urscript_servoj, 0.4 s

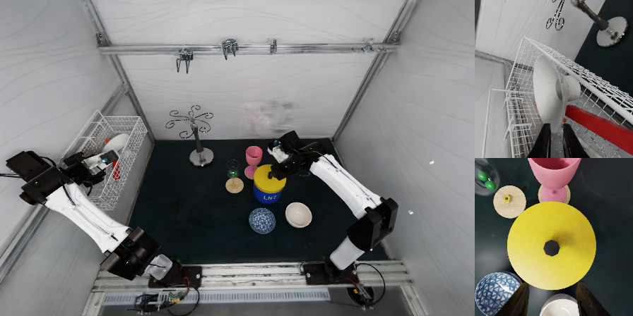R joints 28 96 96 -65 -1 -1, 346 -116 219, 37 21 -91, 50 -86 0, 49. L joints 57 85 106 -69 54 104, 287 503 394, 90 -12 -42, -43 -41 -80, 13. Camera -131 64 888, 64 -1 -77, -2 -100 0
servoj([0.4881, 1.6679, 1.6744, -1.1377, -0.0179, -0.0234]) # right
rq_move(120) # right
servoj([0.9868, 1.4859, 1.8542, -1.1990, 0.9411, 1.8213]) # left
rq_move(219) # left

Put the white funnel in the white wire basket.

rq_move(118) # right
servoj([1.0223, 1.5630, 2.1163, -1.3593, 1.0395, 1.7556]) # left
rq_move(179) # left
